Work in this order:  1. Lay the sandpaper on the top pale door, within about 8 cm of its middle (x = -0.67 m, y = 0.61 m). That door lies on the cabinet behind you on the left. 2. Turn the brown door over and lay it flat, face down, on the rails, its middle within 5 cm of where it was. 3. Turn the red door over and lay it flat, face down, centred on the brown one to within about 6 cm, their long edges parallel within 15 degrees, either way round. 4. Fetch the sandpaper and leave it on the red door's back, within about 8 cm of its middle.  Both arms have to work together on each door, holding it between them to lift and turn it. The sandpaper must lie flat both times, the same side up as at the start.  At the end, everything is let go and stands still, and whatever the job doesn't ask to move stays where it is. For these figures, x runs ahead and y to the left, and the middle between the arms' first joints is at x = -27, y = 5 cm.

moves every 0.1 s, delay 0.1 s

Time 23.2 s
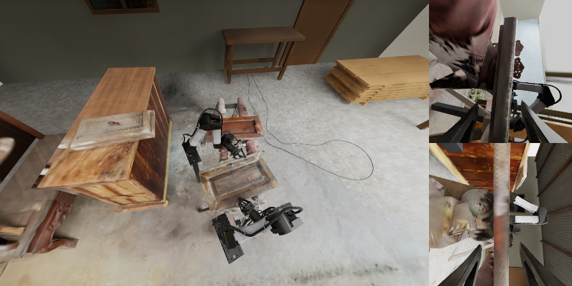C556 R538720288432503573497400501058 L557718357575521438514402483064

R494502508500500499493 L502496489498508496487
R495502506500500499493 L502495490498507497493
R496500504500500499486 L503493493499505497486
R497499503501499499486 L504492495499504497486
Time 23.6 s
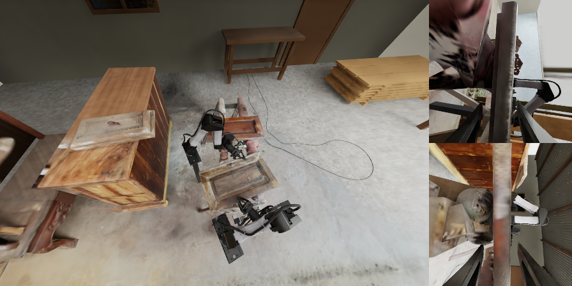C556 R537720290433503574498400501049 L557718355572519434511402484050

R497498503501499498486 L504491496500503497486
R497498502501498498486 L504490496500503497486
R497498502501498498486 L504490497500503497486
R497498502501498497486 L504490497500503497486
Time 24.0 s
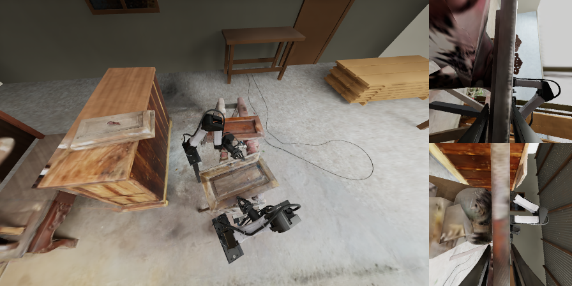C556 R537720290433502575499400502027 L557718355572519433510402484032

R497499502502498497486 L504490497499503497493
R498500502502498496487 L504490497499503498493
R498500502502498496493 L504490497499503498493
R498500502502498496493 L504490497499502498490
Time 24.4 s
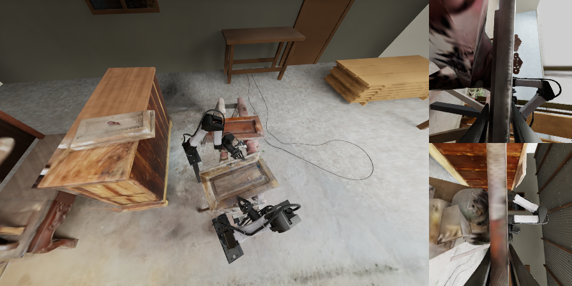C556 R537720290433502575500400502022 L557718354572519433509402483032

R498500502502498496493 L504490497499502498490
R498500502502498496490 L504490497499502498490
R498500502502498496490 L504491497499502498490
R498500502502498496490 L504491497499502498490
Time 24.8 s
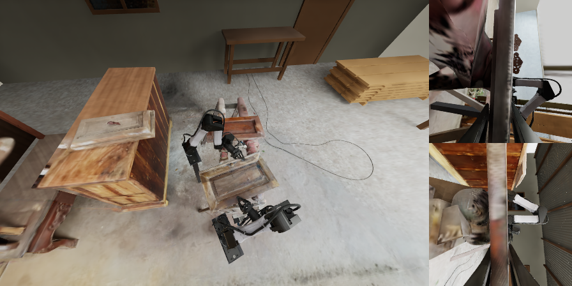C556 R537720290433502575500400502022 L557718354572519433509402483032

R498500502502498496490 L504491497499502498490
R498499502502498496490 L504491497499502498490
R498500502502498496490 L504490497499502498490
R498500502502498496490 L504491497
R498499502502498496490 L504491497
R499490504501499496490 L503483498498503498490
R501481506501501495490 L502475499497505497490
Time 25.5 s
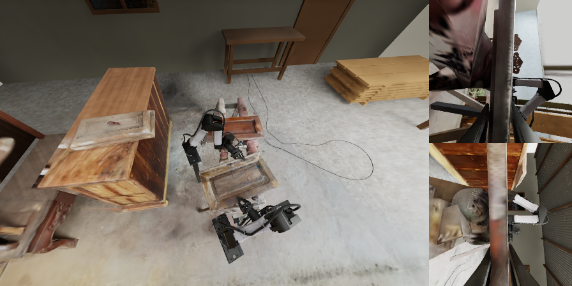C556 R537720290434502575499400502022 L557718354571519432509402482032

R503467508501501493490 L504457502496506493490
R506457510502502491490 L505441503495507489490
R511450512506503485490 L509421505498508482490
R515447514509505480490 L512409506500508477490
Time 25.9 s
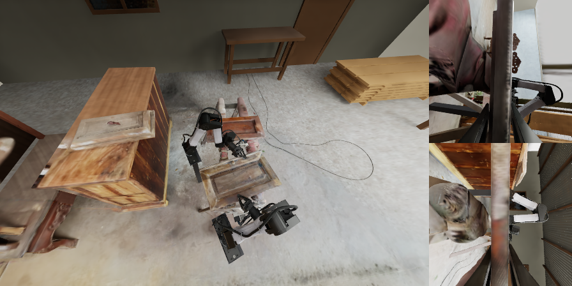C556 R538711292435506576495400503022 L559711356571516431506402483031

R518445516512506475490 L510398506503509472490
R521442517514506472490 L509391506505508469490
R521438516516506471490 L503386504507507468490
R520435514517506471490 L498385502507506468490
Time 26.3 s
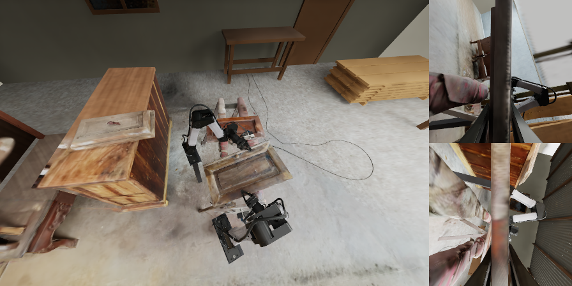C556 R542695295440514579471404495022 L564685358568502427479405479031

R517433512518506471490 L489384498508505468490
R516430511519506471490 L484384496509504467490
R514430509521506468490 L475384493510503464490
R513430508523505466490 L468385492511503462490
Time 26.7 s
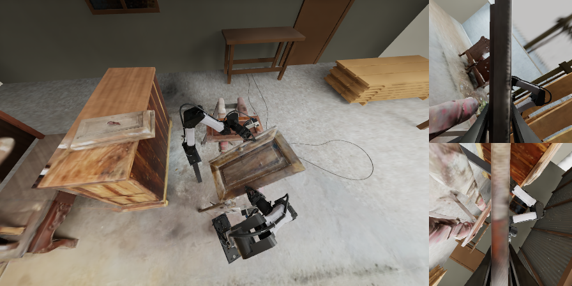C556 R546679297447522582444419486022 L564655357563489423450418471031

R513433507525505465490 L462394490513502461490
R514436506526504464490 L458401487513501460490
R515441505526503463490 L456414486514500459490
R515442504527502463490 L454423485514500459490
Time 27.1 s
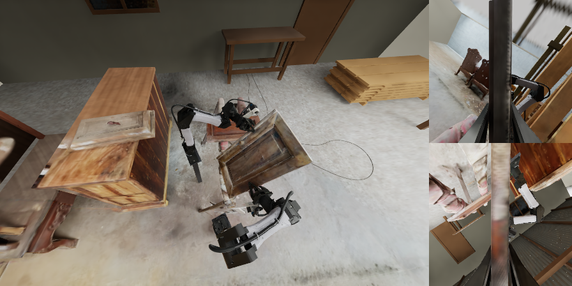C556 R549666298457527586418448476022 L555629354553479418423447463031

R517446504527501462490 L453434483515500458490
R518447503528500461490 L452442482515499457490
R520451502528499460490 L454455482516499456490
R521453502528498459490 L455465481517499455490
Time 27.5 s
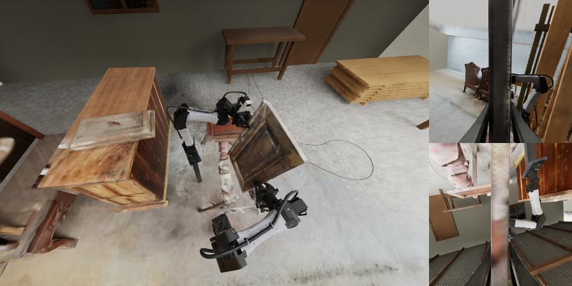C556 R555660300468527591406486470022 L546616349544475414410485458031

R523460501528497459490 L460480481518499456490
R523466499527496460490 L464493481519499457490
R523478497525496461490 L471513482519499459490
R523487496523495461490 L475529484518499459490
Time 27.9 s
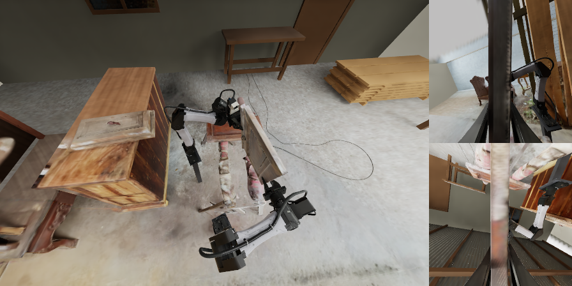C556 R566657303478522595409532472022 L537613344533475409414532460030

R522497495521494461490 L480546486518498459490
R522504494520493461490 L486556487518498460490
R518512492519493460490 L489568488518497459490
R514516491518493459490 L490575488517498458490
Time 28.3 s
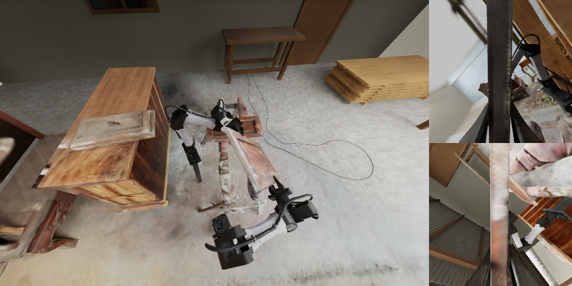C556 R577664303485515598429568479022 L532629339525482405433567469030

R508522489515494461490 L491581490516498460490
R502526490512494464490 L492584492515498462490
R493529491510493466514 L488584494515498464509
R487529492510492466500 L484584494515500464500
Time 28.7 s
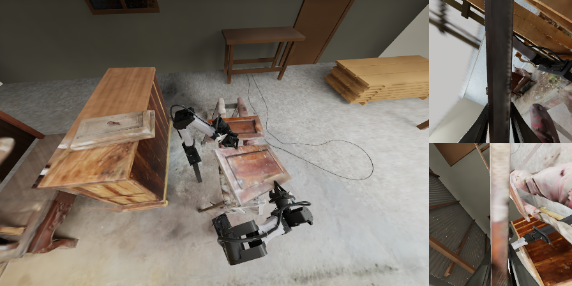C556 R582678301489510599456589487023 L529656336520490403457589482030

R479526492509491468495 L479578495514501466500
R474525492508491472486 L478571496511501467500
R467522492508490474492 L475561497509501470500
R463522492508489476500 L472557498508501475500
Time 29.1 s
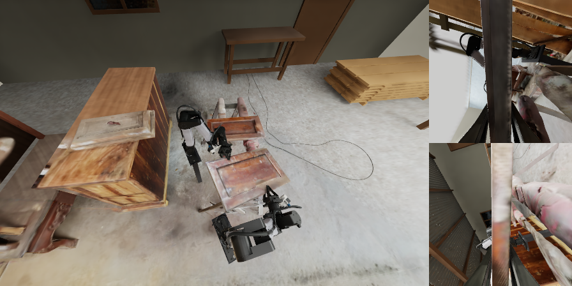C556 R576693299489510599478597488022 L520683334514499401476597495031

R460523491507489480500 L470549498506502483500
R460521491507490482500 L470544499505502488500
R463516491508490484500 L473536499504502492500
R466512493508491486500 L475531499503501496500
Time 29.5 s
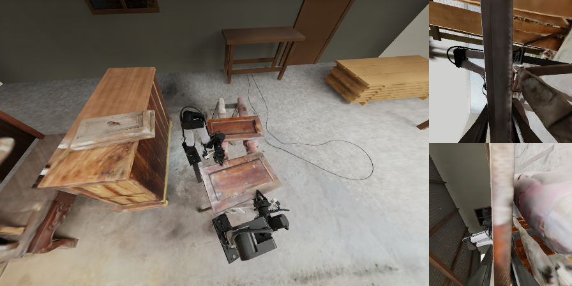C556 R565706296487513598485598485023 L510699333510503401482598501031

R473504495509491485500 L480523500502501497500
R477500496509491486500 L483519500501500499500
R483501497508492488500 L488518501
R487503498508493490507 L491519501
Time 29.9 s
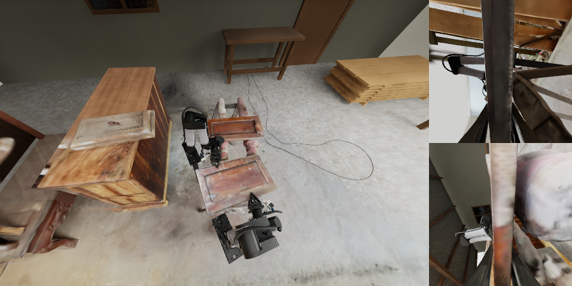C556 R558712294485514598490598485024 L504706332509505401485599503031

R490505499508493491500 L494519501500500504500
R491507499507494493500 L495519501500500504500
R492507500507494495500 L496517501500500504500
R492507500506495496500 L496516501500500505500
